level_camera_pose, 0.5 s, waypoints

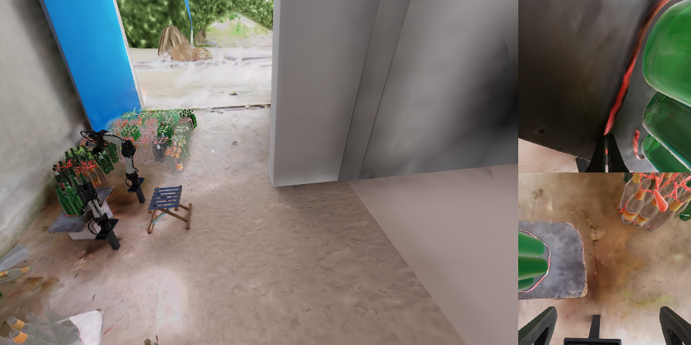R -1456 1166 1928, -48 88 0, -1 -1 100, 94. L -1382 1455 1526, -39 88 26, -77 -47 44, 3. Camera 1693, 0 58 82, 100 0 0
R136792732452588500499499600094 L154864632461588526423453544003

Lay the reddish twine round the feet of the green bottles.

R136791732 L151861636456584531424446536000
